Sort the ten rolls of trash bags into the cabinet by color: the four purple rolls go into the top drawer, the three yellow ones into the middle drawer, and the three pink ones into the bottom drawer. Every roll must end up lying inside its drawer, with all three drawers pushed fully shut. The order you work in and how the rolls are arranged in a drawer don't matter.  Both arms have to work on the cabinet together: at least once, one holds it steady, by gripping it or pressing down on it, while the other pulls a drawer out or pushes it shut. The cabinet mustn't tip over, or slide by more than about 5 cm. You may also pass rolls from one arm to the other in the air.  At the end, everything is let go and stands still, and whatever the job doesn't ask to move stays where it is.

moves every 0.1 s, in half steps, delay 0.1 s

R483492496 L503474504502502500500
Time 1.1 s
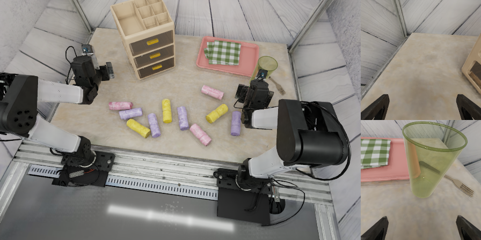C565 R581658363541544580591488460092 L409650389480537591598510517091

R464482491 L505446509502506500500
R426460502504496501500 L513398518504518497488
R399440512508492501500 L520356529506530497488
R374434524508482503500 L537334533503550495465
R365432533507478505500 L552342527494566497471
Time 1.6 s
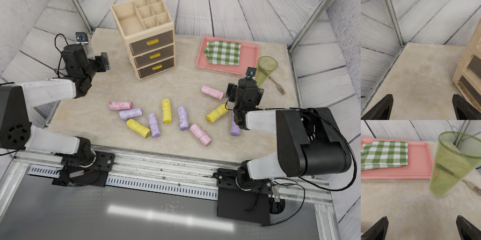C565 R563653365531543585595489471092 L411630394491532594599507507067

R356440536505468505491 L571362516484580498460
R346450538501460506491 L586376506479588497471
R344454538501454506491 L607394497477586497472
R340456540501450506500 L623416497475582497486
R336456539501446506493 L621460497475566497494
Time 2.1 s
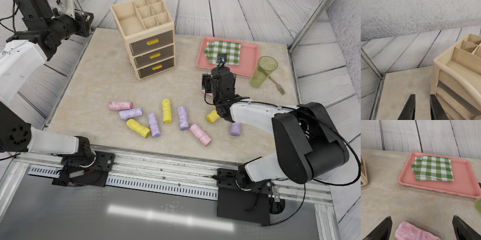C565 R531642372504541591600494499080 L422596401534533588592506462013

R332452540503446506495 L615488500478550499500
R327450536505446507495 L583508503484528498500
R325452531505448507500 L552508511492510499500
R331458522505454505500 L521500509
R339460516503460506500 L507490507
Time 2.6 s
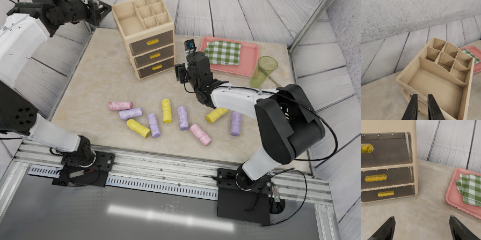C565 R498633380472538588595498531073 L437596402551540577583502444013

R371466516503474504500 L501486506
R397472516500488502500 L501486506
R433482513 L501486506
R453488511 L501486506
R483496508 L500490502500500500500
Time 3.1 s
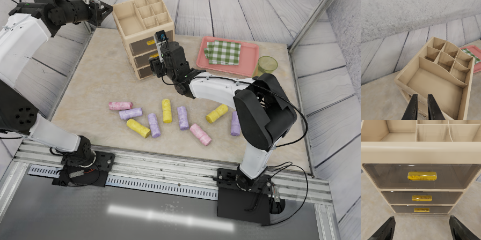C565 R476629381459536584590499544073 L437596402550540577583502445013

R499498508500504500500 L498496498
R503498508
R501496508
R501496506
R501496506
R501496508
R501496506
R501496508
R501496506
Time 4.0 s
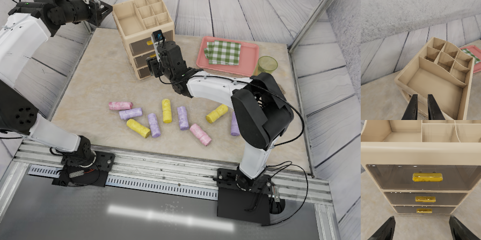C565 R476629381460537584590499544073 L437595402550540577583501445013

R501496506
R501496506
R501496506
R501496506
R501496506
R499496506
R499496506
R499494504
R499492504
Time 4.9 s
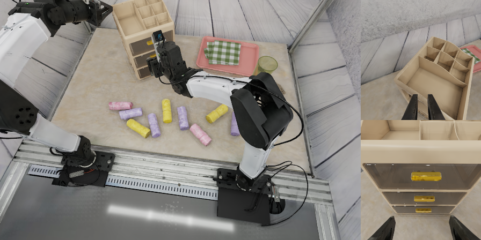C565 R476630382461537584590499543073 L437596402550540577583501445013

R496490503
R497490505
R497490505
R499490504
R498492502
R496492503
R496492503
R498492502
R495478521 L518500514502502500500
R489462540498502502500 L536502529504504499500
R478462558 L539534533500502500500
R477476568 L534568538496500501500
R481502555 L514580530494496501500
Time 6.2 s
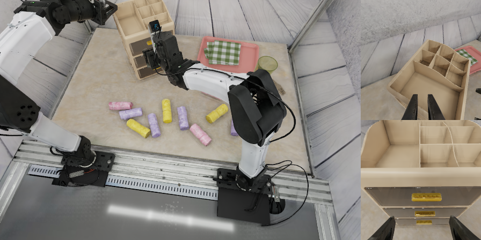C565 R473623389461534586591500541073 L442596404553539575581502442013

R485522540493498495500 L503580524494494501500
R492522517494498497500 L501568518
R495510507 L500558516
L502556514
R496494503 L497566508496496501500
